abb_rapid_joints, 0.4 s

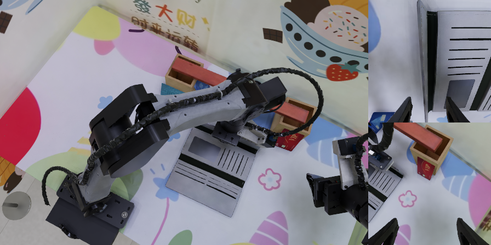R joints -18 68 56 -55 -27 -48, 273 -237 173, 47 32 -82, 58 -81 1, 76. L joints -38 118 89 -62 0 51, 305 -3 53, -1 1 -100, -100 -2 1, 45. Camera 55 1 811, 28 14 -95, 44 -90 0
T_ROB_R: MoveAbsJ [-17.7,68.0,56.2,-55.0,-26.8,-47.8], vmax, fine, tool0;
T_ROB_R: g_MoveTo 76.4;
T_ROB_L: MoveAbsJ [-37.8,117.6,89.3,-62.3,-0.1,51.1], vmax, fine, tool0;
T_ROB_L: g_MoveTo 45.0;

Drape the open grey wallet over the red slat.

T_ROB_R: g_MoveTo 76.5;
T_ROB_L: MoveAbsJ [-38.0,119.4,86.7,-57.2,0.0,50.8], vmax, fine, tool0;
T_ROB_L: g_MoveTo 43.8;
